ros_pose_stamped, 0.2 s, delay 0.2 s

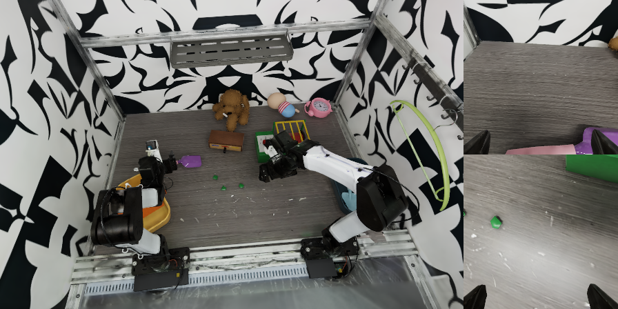R 264 -122 109, 19 29 -94, 29 -93 -23, 86. L 391 316 119, 94 4 -35, 5 -100 2, 86. Camera -181 50 940, 56 -3 -83, -8 -100 -2
right_pose: {position: {x: 0.2641, y: -0.1223, z: 0.1086}, orientation: {x: -0.975, y: -0.135, z: -0.118, w: 0.135}}
right_gripper: {position: 0.0856}
left_pose: {position: {x: 0.3912, y: 0.3162, z: 0.1192}, orientation: {x: -0.821, y: -0.027, z: -0.570, w: 0.005}}
left_gripper: {position: 0.0856}

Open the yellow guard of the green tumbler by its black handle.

right_pose: {position: {x: 0.2758, y: -0.1458, z: 0.1170}, orientation: {x: -0.968, y: -0.112, z: -0.197, w: 0.111}}
right_gripper: {position: 0.0696}
left_pose: {position: {x: 0.3647, y: 0.3347, z: 0.1399}, orientation: {x: -0.856, y: 0.033, z: -0.516, w: 0.008}}
left_gripper: {position: 0.0730}
